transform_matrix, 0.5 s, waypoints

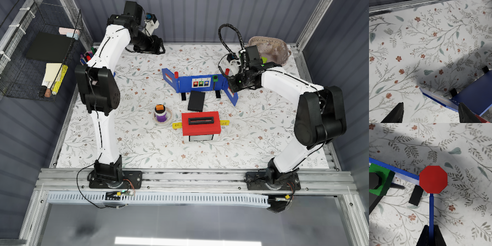R 389 -168 108, 48 22 -85, 43 -90 0, 4. L 510 158 185, 40 -42 -82, -39 -88 27, 60. Camera -196 23 840, 47 2 -88, 1 -100 -1
right matrix: 0.766 0.427 0.480 0.389 0.364 -0.904 0.223 -0.168 0.529 0.004 -0.849 0.108; gripper: 0.004
left matrix: 0.832 -0.388 0.397 0.510 -0.211 -0.882 -0.421 0.158 0.513 0.267 -0.816 0.185; gripper: 0.060

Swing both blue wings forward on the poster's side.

right matrix: 0.765 0.434 0.476 0.389 0.369 -0.901 0.229 -0.168 0.528 0.000 -0.849 0.108; gripper: 0.000
left matrix: 0.032 -0.971 0.238 0.471 -0.802 -0.167 -0.574 0.131 0.597 -0.172 -0.783 0.185
